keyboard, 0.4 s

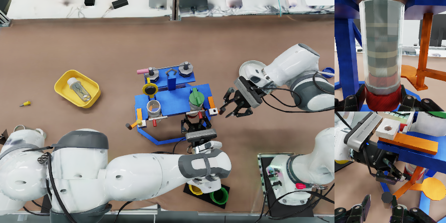R 235 728 252, -56 76 -31, -49 -1 87, 36. L 101 802 274, -17 15 98, 99 -1 17, 54. Camera 934, -2 94 33, 100 2 0

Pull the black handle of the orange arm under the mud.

L> x39
